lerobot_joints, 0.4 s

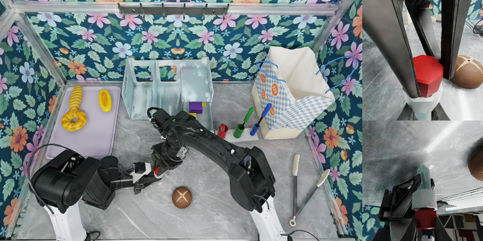R joints 44 127 111 -71 -34 95, 252 70 102, -37 42 -83, -76 -65 1, 23. L joints -17 114 19 73 59 20, 251 76 42, 18 -96 -23, -98 -19 1, 21. Camera -5 -2 853, 53 -1 -85, 0 -100 1
{"right_j1.pos": 44.0, "right_j2.pos": 127.3, "right_j3.pos": 111.2, "right_j4.pos": -70.9, "right_j5.pos": -33.9, "right_j6.pos": 94.9, "right_grip.pos": 25, "left_j1.pos": -17.2, "left_j2.pos": 113.9, "left_j3.pos": 19.0, "left_j4.pos": 73.0, "left_j5.pos": 58.7, "left_j6.pos": 19.8, "left_grip.pos": 23}

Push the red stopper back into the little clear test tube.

{"right_j1.pos": 44.5, "right_j2.pos": 128.1, "right_j3.pos": 113.0, "right_j4.pos": -72.2, "right_j5.pos": -32.6, "right_j6.pos": 95.2, "right_grip.pos": 13, "left_j1.pos": -17.1, "left_j2.pos": 113.9, "left_j3.pos": 19.2, "left_j4.pos": 73.5, "left_j5.pos": 58.8, "left_j6.pos": 19.9, "left_grip.pos": 11}
